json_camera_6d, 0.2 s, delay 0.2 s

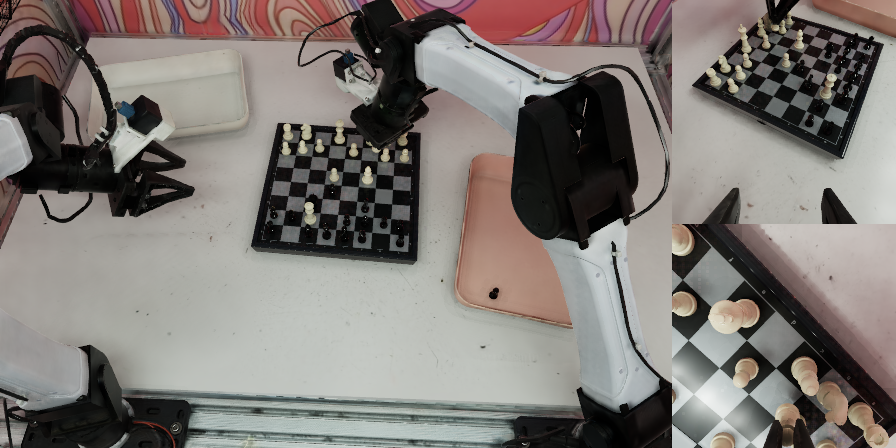R 67 -134 848, -14 32 94, 78 -55 31, 8. L -213 -64 725, 79 2 62, 37 78 -50, 45. Camera 708, -1 -53 -85
{"right": {"position": [0.067, -0.134, 0.848], "rotation": [-0.614, -0.770, 0.174, 0.777, -0.550, 0.307], "gripper": 0.008}, "left": {"position": [-0.213, -0.064, 0.725], "rotation": [0.490, -0.626, -0.606, 0.373, 0.779, -0.503], "gripper": 0.045}}

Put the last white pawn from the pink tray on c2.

{"right": {"position": [0.060, -0.134, 0.853], "rotation": [-0.618, -0.770, 0.162, 0.771, -0.551, 0.320], "gripper": 0.000}, "left": {"position": [-0.213, -0.064, 0.724], "rotation": [0.489, -0.627, -0.606, 0.373, 0.779, -0.504], "gripper": 0.045}}
